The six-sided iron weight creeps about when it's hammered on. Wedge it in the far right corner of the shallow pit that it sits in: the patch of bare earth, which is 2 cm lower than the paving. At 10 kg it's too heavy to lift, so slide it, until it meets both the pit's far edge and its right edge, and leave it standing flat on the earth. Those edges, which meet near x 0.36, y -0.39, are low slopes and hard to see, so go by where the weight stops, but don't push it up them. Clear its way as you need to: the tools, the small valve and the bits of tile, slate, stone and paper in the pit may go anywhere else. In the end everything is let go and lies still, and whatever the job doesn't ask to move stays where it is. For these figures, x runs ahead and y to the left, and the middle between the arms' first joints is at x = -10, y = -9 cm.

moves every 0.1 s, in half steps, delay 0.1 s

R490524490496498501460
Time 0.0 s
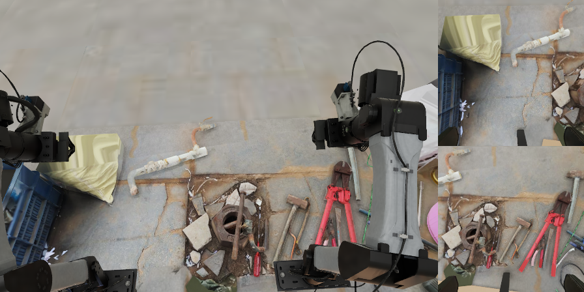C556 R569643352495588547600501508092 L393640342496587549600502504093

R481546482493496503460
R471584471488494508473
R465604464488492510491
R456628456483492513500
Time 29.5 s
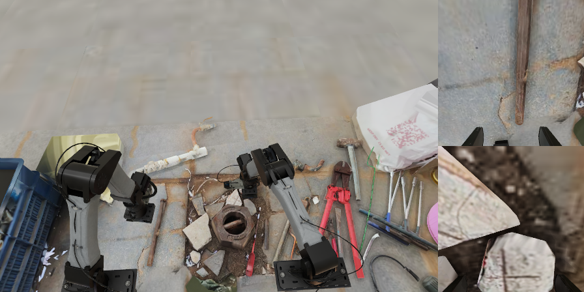C556 R529802387500599514495486599077 L422762337500600498599500490049

R494498507
R494496509
R494498507
R494498507
R495498505
R495498503
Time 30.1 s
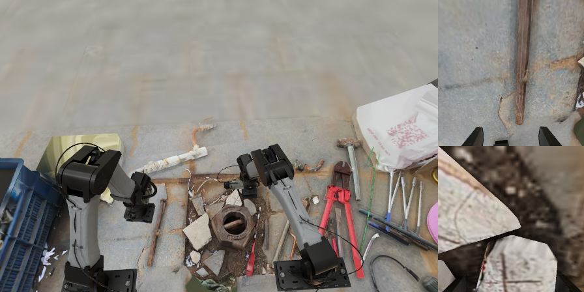C556 R529802388500599515495485599077 L422762337500600498599500490049

hold
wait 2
R500498502500500500494
R500500500500500500494
R500498502500500500488
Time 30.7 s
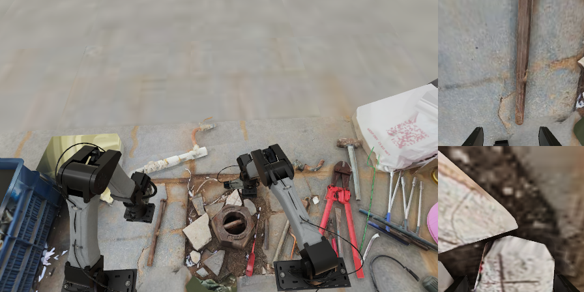C556 R528802388500599515495485599071 L422762337500600498599500490049

R500500500500500500488
R500500500500500500488
R500500498500500500488
R500500500500500500488
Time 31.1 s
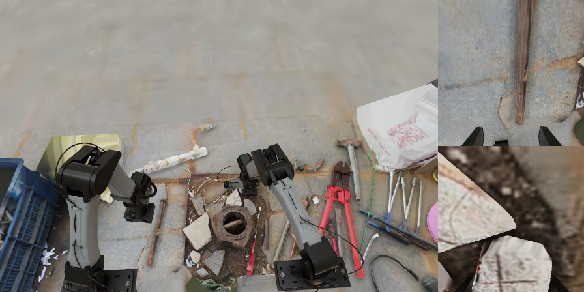C556 R528802389500599516495484599060 L422762337500600498599500490049

R500500498498500500494
R500500500500500500494
R496484507502500500494
R495468513504500501504
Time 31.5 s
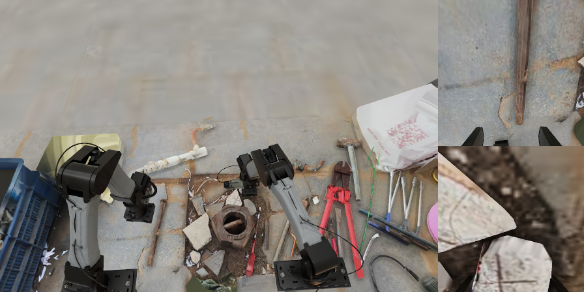C556 R528802389500599516495484599060 L422762337500600498599500490049

R501446515
R505426515504502501500
R509390535507504504500
R512360556511506504500
R540392572512504503500
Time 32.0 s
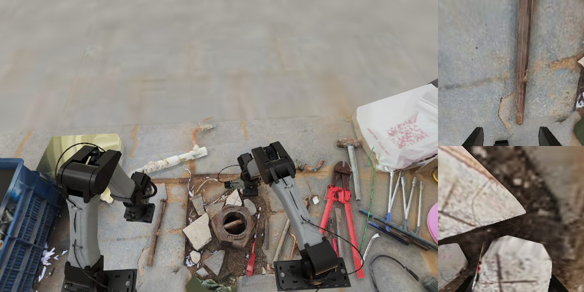C556 R530793388500599515496485599060 L422762337500600498599500490049

R566440574510502500500
R591476591512496501500
R602484614516492499500
R595500619518490500500
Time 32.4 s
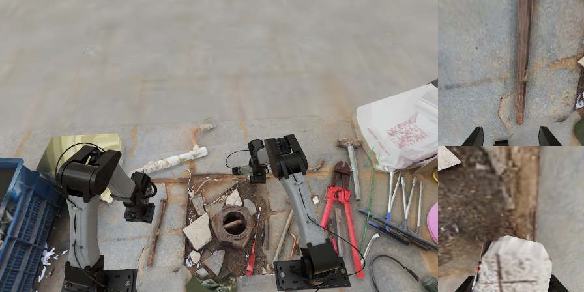C556 R543785404501597523501477597060 L422762337500600498599500490049

R585516600514488501500
R549540558506486501500
R521556527502486502500
R497554505500488502500
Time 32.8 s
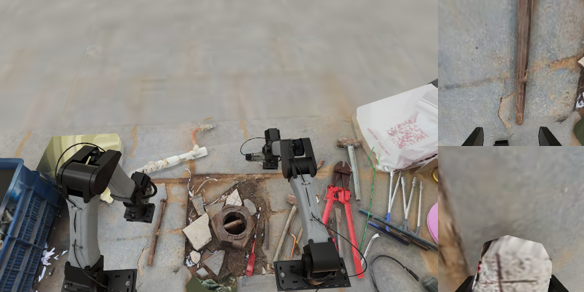C556 R555789419502595531500469595060 L422762337500600498599500490049

R484542499497488503500
R484520501499490504500
R484502507502492502500
R486496507502492502500
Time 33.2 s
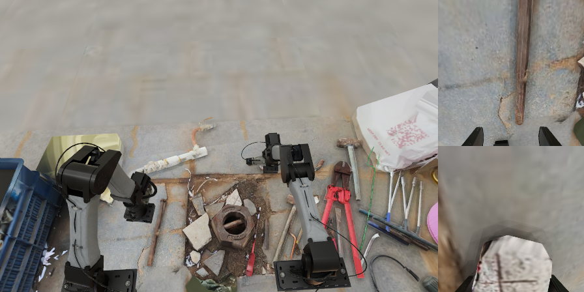C556 R555795418501595530499470595060 L422762337500600498599500490049

R486496507502492502500
R487496505502492502500
R487498503500492502500
R487500501500494502500
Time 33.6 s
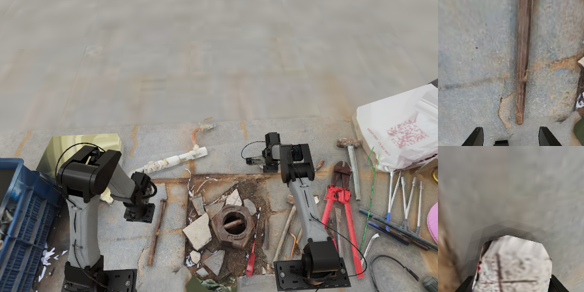C556 R555795419500595530497470595060 L422762337500600498599500490049

R490500500
R495504495
R497504495
R501504496
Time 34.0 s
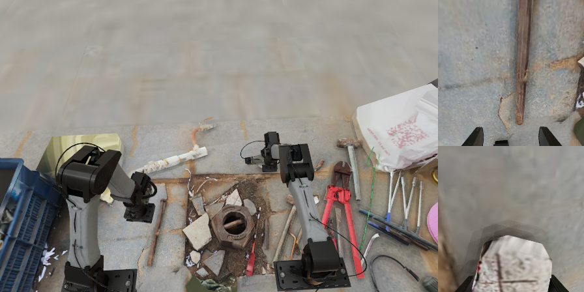C556 R553794419499595531496469595060 L422762337500600498599500490049

R501504496
hold
hold
hold
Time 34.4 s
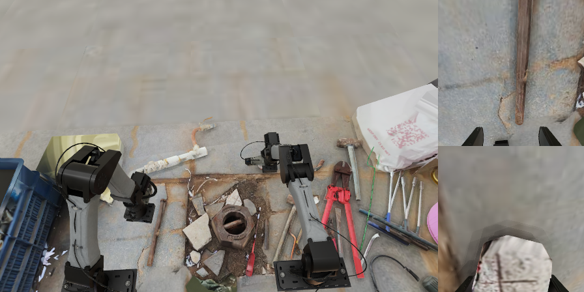C556 R554795419499595530496470595060 L422762337500600498599500490049

hold
R502498502500500500518
R502498502500500500518
R502498500500500500511
hold
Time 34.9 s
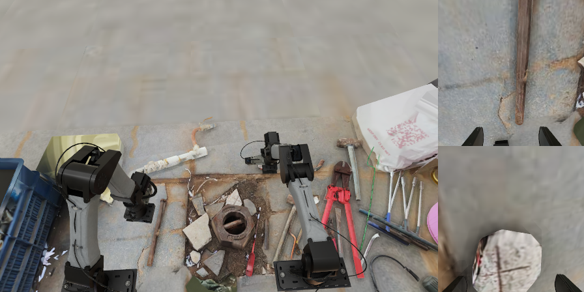C556 R553794419499595531496469595077 L422762337500600498599500490049

R501502496
R501502496
R501486504502500500500
R499468512
R496450509
R490432508504498501500
R476406505504496501500
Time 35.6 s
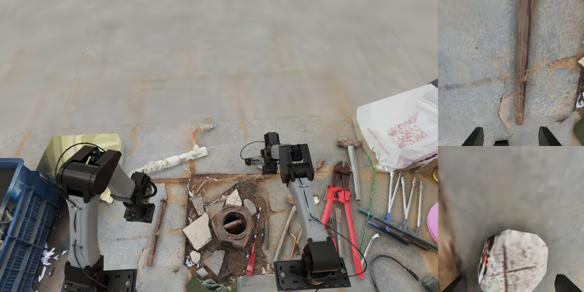C556 R554795416499596527495473596077 L422762337500600498599500490049

R463378512508494502500
R444382504507524506500
R434402486502554509500
R420440452494586511500
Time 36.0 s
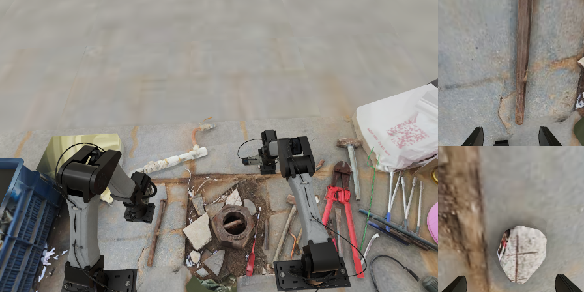C556 R546783412498597525500475597077 L422762337500600498599500490049

R414468426487608512500
R411486411485620513500
R409488411485626511500
R412496407486630509500
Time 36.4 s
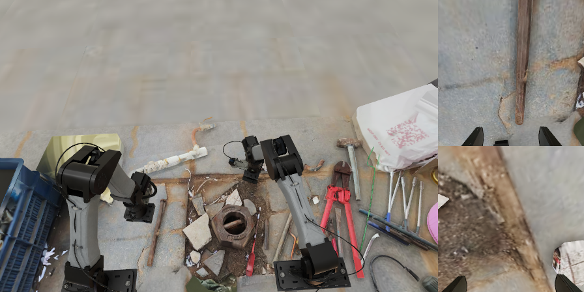C556 R530786394503599510546490588077 L422762337500600498599500490049

R414510404484634507500
R418508423488624510500
R422508442490614510500
R450514465494582509500
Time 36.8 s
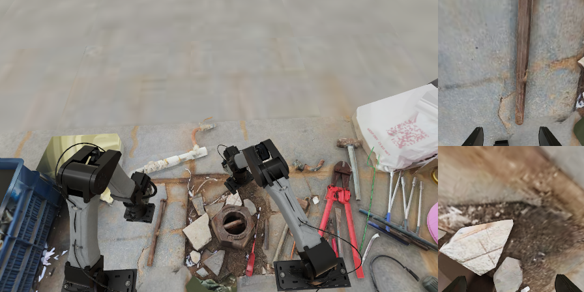C556 R515787381503600501586497551077 L422762337500600498599500490049

R475520482497554505500
R493516496500532502500
R499508504502518500500
R498502508502512500500
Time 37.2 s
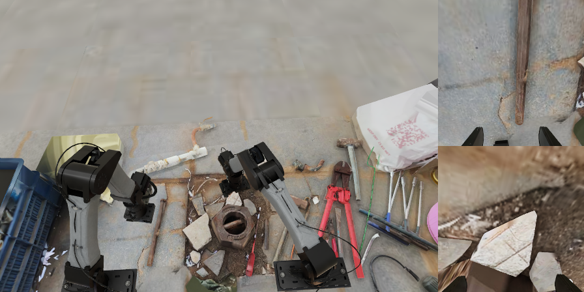C556 R512789377502600497594499533077 L422762337500600498599500490049

R498500508504508501500
R498500508504506501500
R499500506
R501500506
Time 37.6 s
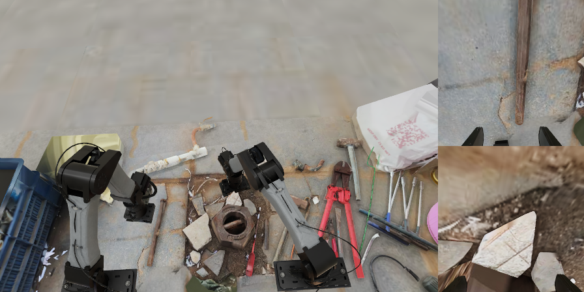C556 R512789378501600498595499531077 L422762337500600498599500490049

R501500504
hold
hold
hold
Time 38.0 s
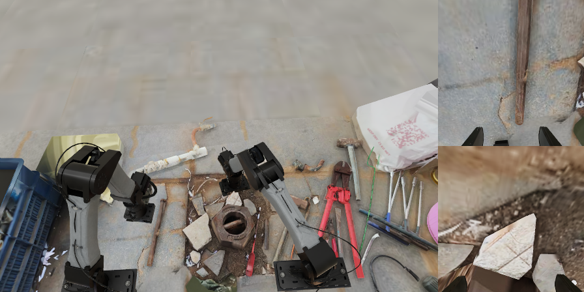C556 R512789378501600499596499529077 L422762337500600498599500490049

hold
R497514503
R492528509
R492544510
R492550507
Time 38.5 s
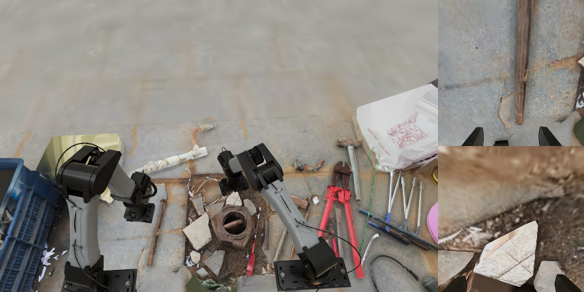C556 R510793381500600500596500529077 L422762337500600498599500490049

R496546501
R497540497
R498532498
R498528498
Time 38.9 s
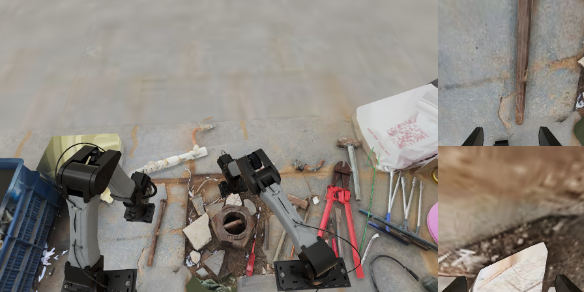C556 R510801381500600500596500529077 L422762337500600498599500490049

R497518497
R497508497
hold
R496498501
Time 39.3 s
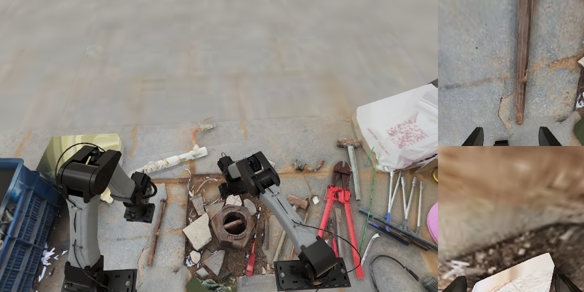C556 R510803381500600500596500529077 L422762337500600498599500490049

hold
hold
R498502498
R499502496
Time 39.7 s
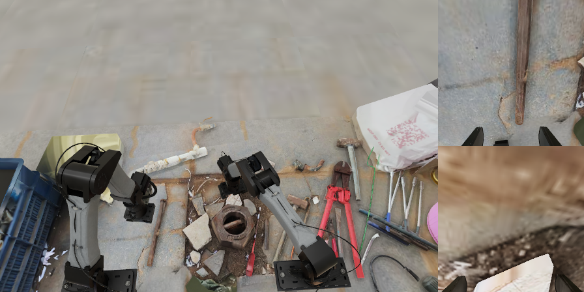C556 R510803381500600500596500529077 L422762337500600498599500490049

R499502496
hold
hold
hold
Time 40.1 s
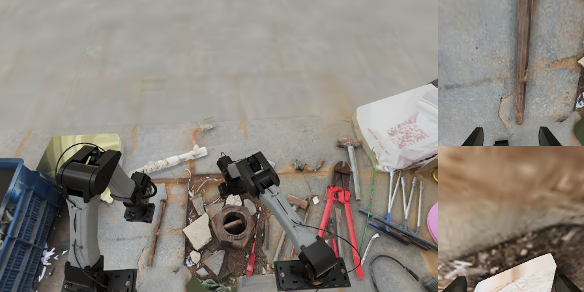C556 R510803380501600499596500529077 L422762337500600498599500490049

hold
R500500500500500500494
R500500500500500500494
R500500500500500500488
R500500500500500500488
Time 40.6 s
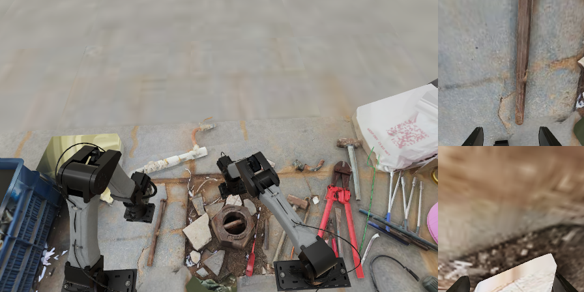C556 R510803380501600500596500529068 L422762337500600498599500490049

R500500500500500500488
R500500500500500500488
R500500500500500500488
R500500500500500500494
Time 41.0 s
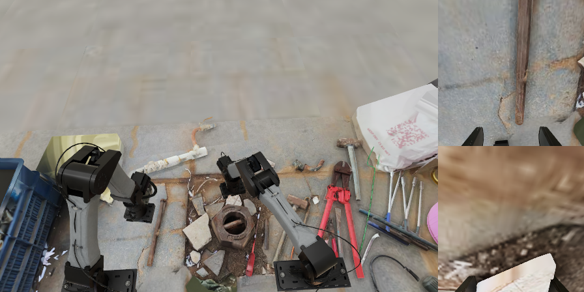C556 R510803381501600500596500529061 L422762337500600498599500490049

R500500500500500500494
R496484507502500500494
R493468515503500503504
R497448516
R502430517503502503500
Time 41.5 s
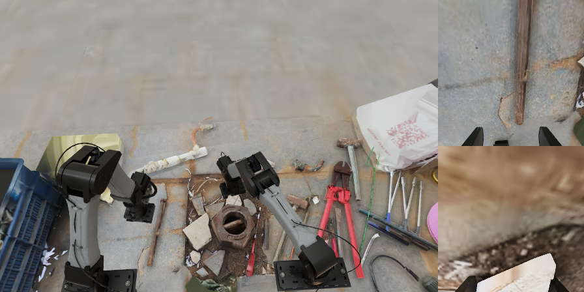C556 R510803380501600499596499529061 L422762337500600498599500490049

R516400520504504501500
R528380520502506502500
R557390531
R584408547505504503500
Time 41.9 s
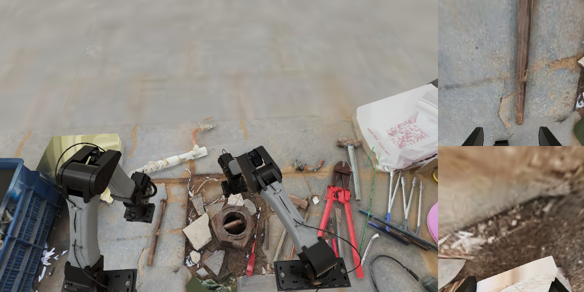C556 R514792379502600497596498527061 L422762337500600498599500490049

R622440561507502504500
R645464568507498504500
R659478561505496503500
R664486554503494503500
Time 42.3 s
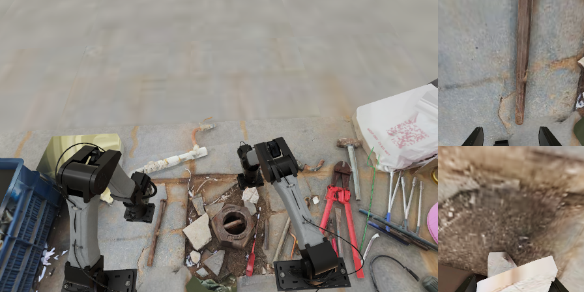C556 R537789385502600496598499522061 L422762337500600498599500490049

R661486551503492503500
R658484557503490503500
R639498548504490501500
R621516534502490500500
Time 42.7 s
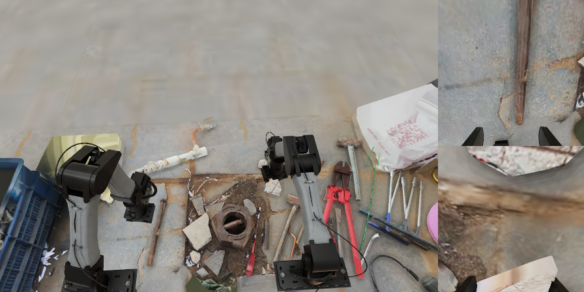C556 R563787395501600498598500519061 L422762337500600498599500490049

R578538519502490500500
R542550513502490500500
R517544508502492500500
R505534505502492500500
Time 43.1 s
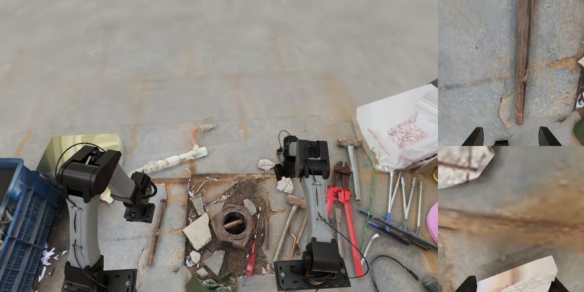C556 R572795397500600498598500521061 L422762337500600498599500490049

R505514507502494500500
R506502510
R505500505
R505500505
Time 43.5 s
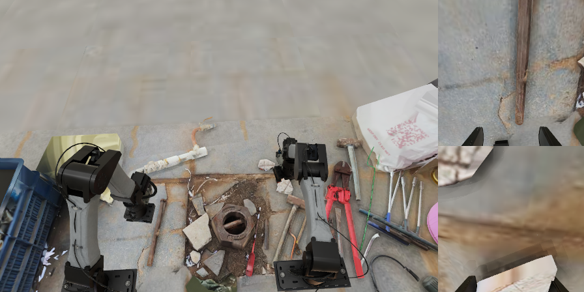C556 R572797397500600497598500521061 L422762337500600498599500490049

R505500505
R505500505
R505500505
R505500505
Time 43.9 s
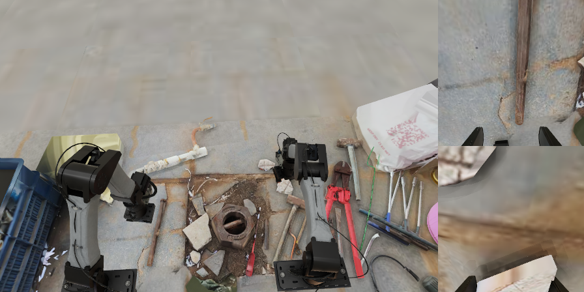C556 R572797397500600497597501523061 L422762337500600498599500490049

R503500505
R501498504
hold
hold
